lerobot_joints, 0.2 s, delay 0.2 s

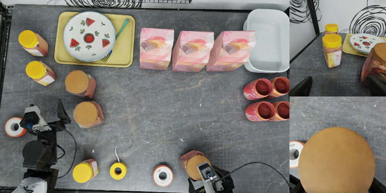R joints 50 30 24 -52 13 19, 138 -200 90, 50 25 -83, 46 -89 1, 88. L joints -4 88 12 62 -15 -5, 356 323 109, 95 21 -23, 22 -98 3, 90. Camera 277 3 865, 15 -1 -99, 2 -100 1
{"right_j1.pos": 50.1, "right_j2.pos": 30.1, "right_j3.pos": 24.4, "right_j4.pos": -52.4, "right_j5.pos": 12.8, "right_j6.pos": 18.8, "right_grip.pos": 98, "left_j1.pos": -3.8, "left_j2.pos": 88.0, "left_j3.pos": 11.5, "left_j4.pos": 62.5, "left_j5.pos": -14.6, "left_j6.pos": -4.8, "left_grip.pos": 100}

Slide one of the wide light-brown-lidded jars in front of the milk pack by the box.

{"right_j1.pos": 47.0, "right_j2.pos": 33.8, "right_j3.pos": 17.3, "right_j4.pos": -38.6, "right_j5.pos": 10.8, "right_j6.pos": 15.4, "right_grip.pos": 99, "left_j1.pos": -3.8, "left_j2.pos": 88.0, "left_j3.pos": 11.5, "left_j4.pos": 62.5, "left_j5.pos": -14.6, "left_j6.pos": -4.8, "left_grip.pos": 100}
